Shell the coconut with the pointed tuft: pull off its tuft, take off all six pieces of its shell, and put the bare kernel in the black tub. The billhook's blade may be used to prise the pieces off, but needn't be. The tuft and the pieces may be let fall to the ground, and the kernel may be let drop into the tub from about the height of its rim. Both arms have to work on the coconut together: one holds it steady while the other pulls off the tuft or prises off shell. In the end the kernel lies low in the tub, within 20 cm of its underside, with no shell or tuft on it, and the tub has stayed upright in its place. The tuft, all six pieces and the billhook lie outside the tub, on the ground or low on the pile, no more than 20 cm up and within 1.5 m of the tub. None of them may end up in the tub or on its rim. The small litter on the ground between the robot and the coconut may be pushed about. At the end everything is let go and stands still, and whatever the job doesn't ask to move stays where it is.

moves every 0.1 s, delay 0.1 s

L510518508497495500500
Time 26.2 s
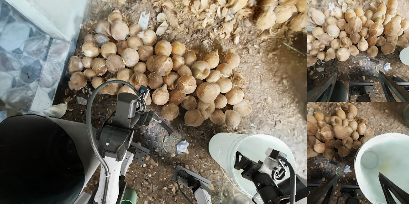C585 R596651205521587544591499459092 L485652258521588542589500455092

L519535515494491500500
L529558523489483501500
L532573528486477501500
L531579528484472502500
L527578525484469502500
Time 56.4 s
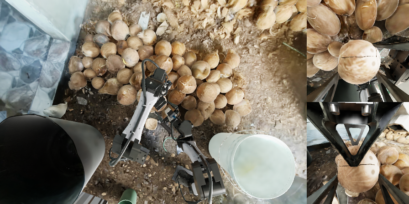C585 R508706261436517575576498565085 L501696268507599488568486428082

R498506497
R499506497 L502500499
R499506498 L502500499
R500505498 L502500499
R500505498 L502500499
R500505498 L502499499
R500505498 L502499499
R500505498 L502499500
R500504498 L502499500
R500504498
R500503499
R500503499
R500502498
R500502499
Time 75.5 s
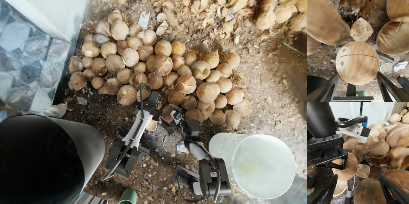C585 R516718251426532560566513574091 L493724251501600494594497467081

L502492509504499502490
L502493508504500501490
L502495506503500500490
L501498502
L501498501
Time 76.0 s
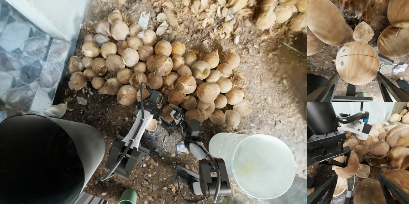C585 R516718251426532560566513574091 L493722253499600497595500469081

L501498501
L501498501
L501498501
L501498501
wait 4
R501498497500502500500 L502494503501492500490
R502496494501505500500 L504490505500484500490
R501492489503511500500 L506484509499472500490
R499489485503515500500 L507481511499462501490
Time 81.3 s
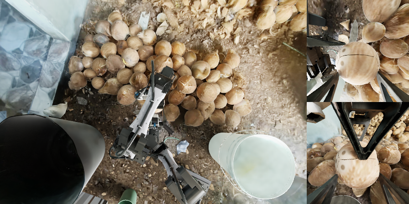C585 R500707257507520598600498493091 L502696268495598483501517599081

R504498505500499499478
R503498504500499500478
R504498503500500500483
R503498502501501500484
R503498502501501500484
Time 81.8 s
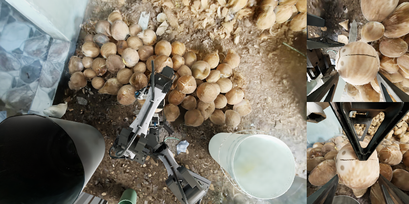C585 R500707258506520598600498495086 L502696269495599484503516599081

R503498502
R503498501
R503498501
R503498501
R503498501
R503498501
R503498501
R503498501
R503498501
R503498501
R503498501
R503498501
R503498501
R503498501
R503498501 L501499499500504499490
R503498500 L501499499500509498490
R503498501 L500499499500513498490
R503498500 L500499499499516498490
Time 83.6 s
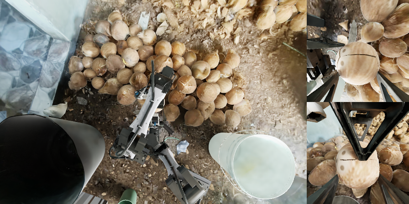C585 R500708258505520598600498495085 L502696269495599484503516599081

R502498500 L499499498499519497490
R502498500 L499499498499520497490
R502498500500501500487 L498499497499522497490
R501498500500501501488 L498499497499523498490
R499498500500500502489 L496499497499522499490
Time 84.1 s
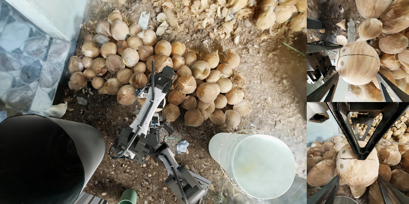C585 R501708258507520598600496494081 L503696269497599485512515598081

R498498500500499503489 L495499497500521500490
R497497500500498503490 L494499497500520501490
R496498500500498503490 L493499497500519501490
R496498500500498504490 L493499497500519501490
R496498500500498504490 L493499497500519501490
R496498500500498504490 L493499497500519501490
R495498500500498504490 L493499497500519501490
R495498500500498504490 L493499497500519501490
R495498501500498504490 L492499497500519501490
R495498501500498504490 L492499497500519501490
R495498501500497504490 L492499497500519502490
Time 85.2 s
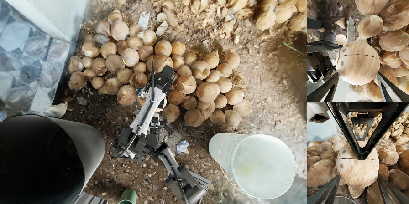C585 R502708258509520598599494492081 L504696269499599485514515598081

R495498501500497504490 L492499497500519502490
R495497500500497504490 L492499497500522501490
R495498500500497504490 L492499497500525501490
R495498501500497504490 L492499497500527500490
R495498501500497504490 L492499497500529500490
R495498501500497504490 L492499497501530500490
R494498501500497505490 L491499497501532501490
R494497501501497505490 L490499497501531501490
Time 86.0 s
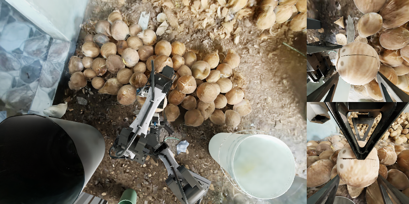C585 R503708258511520597599492491081 L505696269501599484517515597081

R493496501501497506490 L489498497501530502490
R492497501501496506490 L488498497501529503490
R492497501501496506490 L488498498501529503490
R492497501501496506490 L488498498501528503490
R491497501501496506490 L488498498501528503490
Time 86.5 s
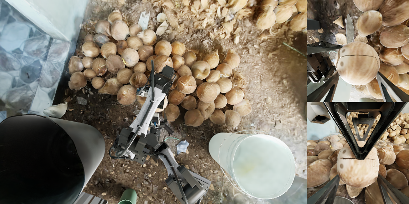C585 R503708258512520597599491490081 L505697269502599484520515597081

R491497501501496506490 L488498498502527503490
R492496501501496506490 L488498498502527503490
R491497501501496506490 L487498498501527503490
R491497501501496507490 L487498497501527503490
R491497501501496506490 L487498498501527503490
R491497501501495506490 L488498498502527503490
R491497501501495506490 L487498498502527503490
R491497501501495506490 L487498498502530503490
R491497501501495506490 L487498498502533503490
R491497501501495506490 L487498498502536502490
R491497501501495507490 L487498498502538502490
R490497501501495507490 L486498498502540502490
R489497501501494508490 L485498498502541503490
